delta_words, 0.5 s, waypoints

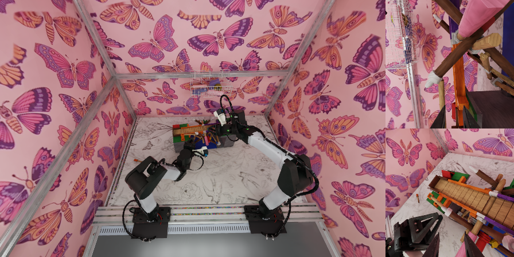R 96 636 523, -79 45 41, 60 48 64, 29. L -14 722 503, 21 7 98, -4 100 -6, 19. Camera 886, -1 77 64, 100 1 0

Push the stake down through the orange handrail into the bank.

R right 0 open 1 L left 10 up 16 near 17 tipaway 1 ccw 2 tipright 1 open 1
